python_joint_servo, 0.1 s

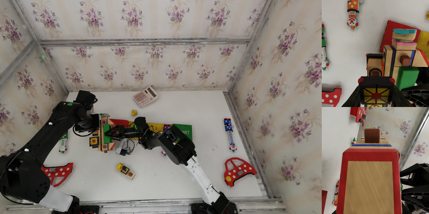R joints 43 143 86 60 -54 -105, 336 197 110, -12 99 2, -29 -5 95, 52. L joints -12 90 82 -63 -8 -21, 341 259 176, 34 7 -94, 16 -99 -1, 43. Camera -126 -59 878, 65 -2 -76, -2 -100 1
right.servo_j([0.748, 2.503, 1.497, 1.043, -0.945, -1.827])
right.gripper.move(0.052)
left.servo_j([-0.201, 1.573, 1.427, -1.106, -0.138, -0.359])
left.gripper.move(0.043)

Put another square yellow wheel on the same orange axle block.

right.servo_j([0.747, 2.516, 1.504, 1.043, -0.954, -1.827])
right.gripper.move(0.011)
left.servo_j([-0.180, 1.595, 1.434, -1.110, -0.116, -0.336])
left.gripper.move(0.000)
